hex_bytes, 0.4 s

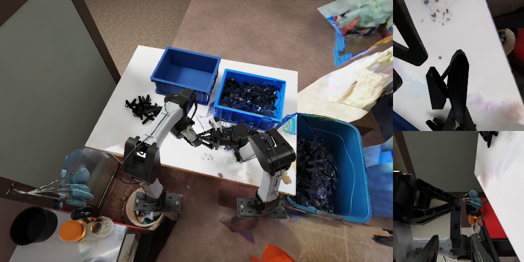R 7 828 398, -100 0 7, 0 100 -3, 38. L -70 824 412, -1 100 -1, -70 -2 -72, 10. Camera 959, -1 89 46, 100 1 0

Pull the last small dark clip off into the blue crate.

80780284C7FF8068049598067FE7FD7FD80C806FFF
